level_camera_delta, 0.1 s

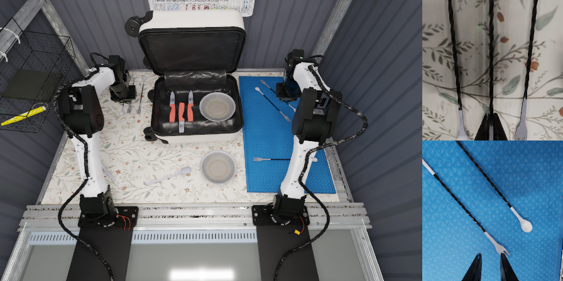R 332 740 655, 13 96 24, 99 -11 -10, 21. L -371 796 690, -3 96 27, 100 1 8, 6. Camera 827, 1 86 52, 100 -1 0

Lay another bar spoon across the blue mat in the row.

R502496533504468502501 L500482504504500500494
